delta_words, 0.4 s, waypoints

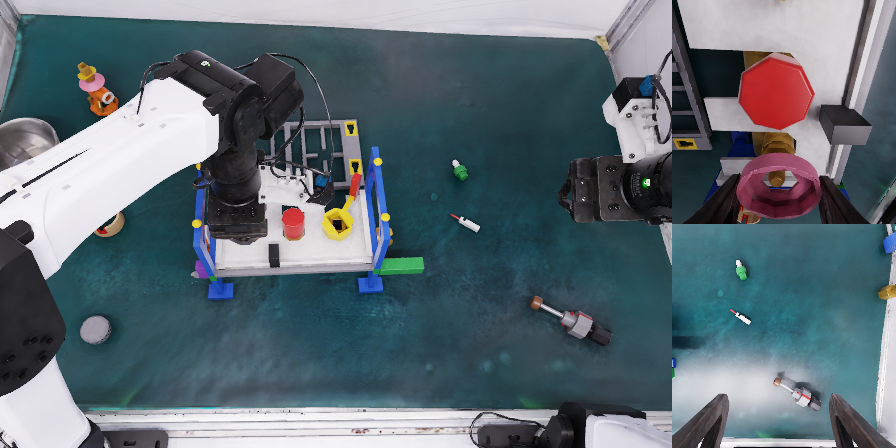R 334 499 291, -1 92 40, 100 0 2, 76. L -94 601 302, -1 100 -1, 6 -1 -100, 52. Camera 724, 4 90 44, 100 -5 0

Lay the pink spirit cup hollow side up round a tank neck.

R right 0 open 1 L right 2 down 11 away 1 tipaway 1 close 40
